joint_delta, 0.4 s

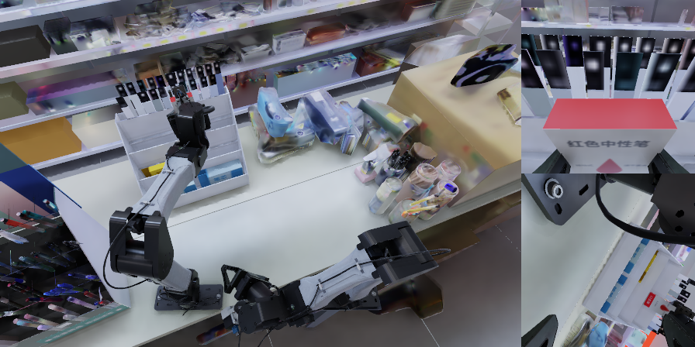R joints 108 77 27 6 55 -75, 45 85 105, 65 64 -40, -1 54 84, 92. L joints -10 86 69 5 -29 -8, 478 233 316, 92 34 -19, 36 -93 3, 64. Camera -154 2 886, 56 1 -83, -1 -100 -2

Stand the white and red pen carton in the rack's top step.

L503534427561509500460
